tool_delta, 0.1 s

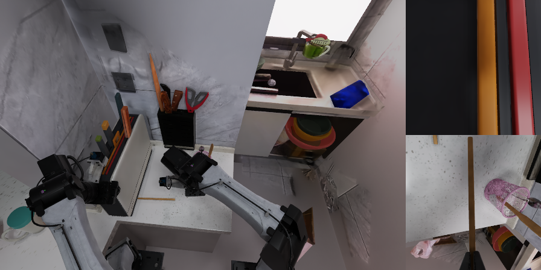R -4 656 308, 7 92 38, -5 -38 93, 5. L -303 618 255, 4 89 45, 100 -1 -6, 80. Camera 851, 2 78 62, 100 -3 0

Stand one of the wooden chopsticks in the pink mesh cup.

R470548472484482496495 L526499485502514505458
